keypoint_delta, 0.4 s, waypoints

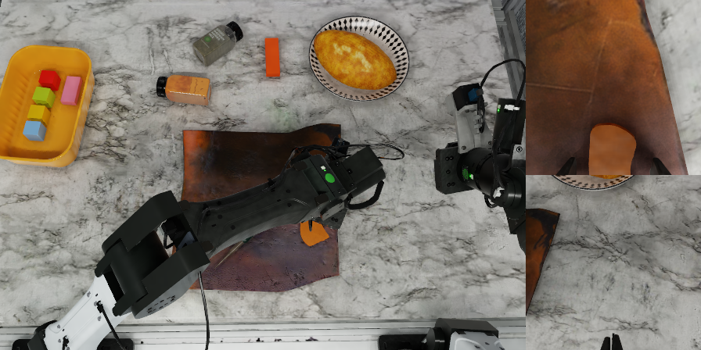R 298 684 295, -10 83 54, 98 0 19, 0. L 112 844 264, 9 97 24, 92 0 -38, 47. Camera 863, 1 93 36, 100 -2 0

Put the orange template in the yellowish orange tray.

R500500500500500500500500501 L498503500461500516541501483
